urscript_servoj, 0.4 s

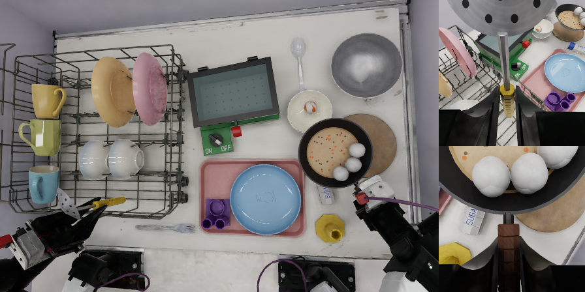R joints -47 71 45 -48 -46 -75, 230 -405 120, 66 35 -67, 54 -84 9, 19. L joints -18 34 47 -21 27 4, 215 157 331, 70 -70 -13, -71 -71 -1, 16. Camera 288 -206 876, 8 19 -98, 0 -98 -19
servoj([-0.8160, 1.2318, 0.7770, -0.8298, -0.8036, -1.3060]) # right
rq_move(201) # right
servoj([-0.3105, 0.6002, 0.8237, -0.3635, 0.4713, 0.0733]) # left
rq_move(209) # left

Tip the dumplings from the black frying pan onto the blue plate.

servoj([-0.6938, 1.3532, 0.8678, -1.0167, -0.7813, -1.5691]) # right
rq_move(255) # right
rq_move(255) # left
